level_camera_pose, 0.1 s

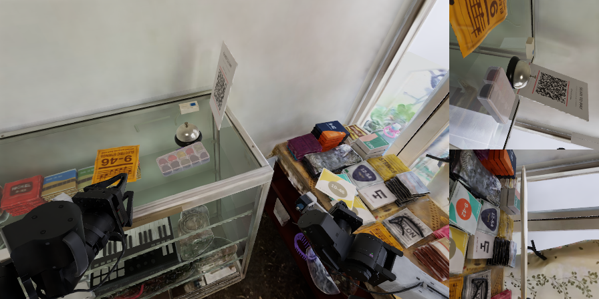R 331 569 324, 49 24 84, 27 -96 12, 3. L -201 385 260, 12 27 95, -4 -96 28, 44. Camera 862, 0 73 69, 100 0 0
R583642331549524584527404512003 L450596315512527595496404528044

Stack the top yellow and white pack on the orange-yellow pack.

R578631329534521592530405511000 L454596314521524595500403524049
